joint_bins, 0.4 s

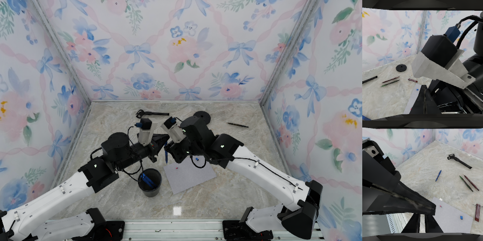R joints 51 78 79 -40 -10 8, 229 21 288, 35 70 -63, 78 -58 -21, 9. L joints -47 58 50 0 6 -10, 244 25 335, 59 -79 -14, -76 -61 20, 0. Camera -126 -18 888, 63 -1 -78, -1 -100 1

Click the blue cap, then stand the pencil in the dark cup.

128 128 128 128 127 128 0 128 128 127 128 128 128 0
